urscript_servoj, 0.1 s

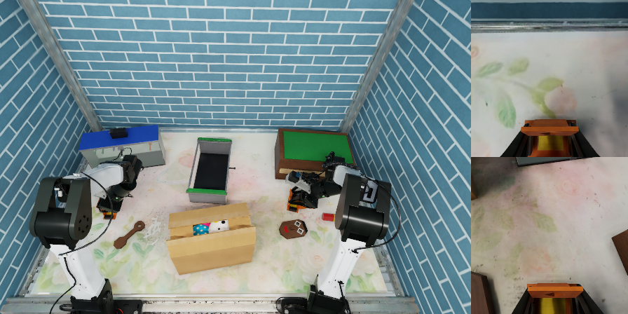R joints -15 112 71 -48 -45 -90, 365 -284 47, 19 67 -72, 96 -27 0, 39. L joints -3 110 69 -52 -42 -95, 329 398 46, -1 66 -75, 100 1 0, 39. Camera -132 -48 875, 64 -2 -77, -1 -100 2
servoj([-0.2656, 1.9581, 1.2423, -0.8407, -0.7821, -1.5728]) # right
rq_move(149) # right
servoj([-0.0522, 1.9122, 1.2019, -0.9087, -0.7256, -1.6553]) # left
rq_move(149) # left

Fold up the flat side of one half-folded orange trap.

servoj([-0.2656, 1.9581, 1.2414, -0.8391, -0.7838, -1.5728]) # right
rq_move(255) # right
servoj([-0.0522, 1.9122, 1.2008, -0.9083, -0.7275, -1.6559]) # left
rq_move(255) # left
